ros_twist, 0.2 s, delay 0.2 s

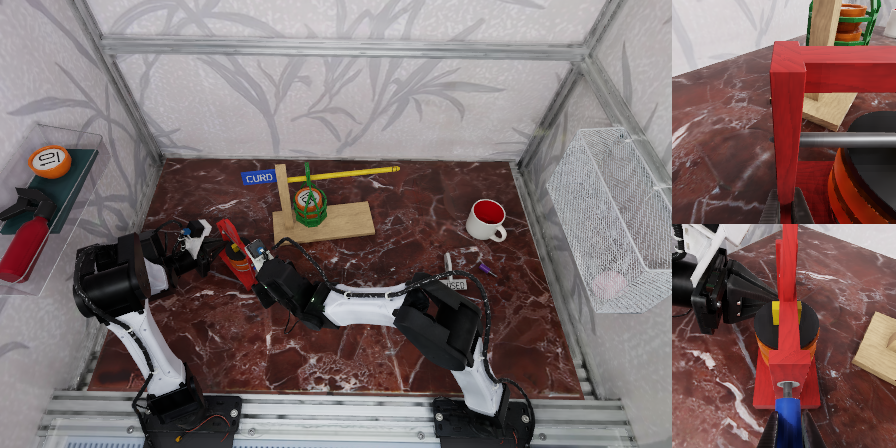R 292 184 107, 63 59 -50, 68 -73 0, 16. L 400 305 55, 66 -71 -26, -73 -68 0, 8. Camera -146 6 945, 57 0 -82, 2 -100 1

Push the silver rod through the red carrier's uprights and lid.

right_twist: {linear: {x: 0.013, y: 0.015, z: 0.000}, angular: {x: 0.00, y: 0.00, z: 0.00}}
right_gripper: {position: 0.001}
left_twist: {linear: {x: 0.000, y: 0.000, z: 0.000}, angular: {x: 0.00, y: 0.00, z: 0.00}}
left_gripper: {position: 0.000}
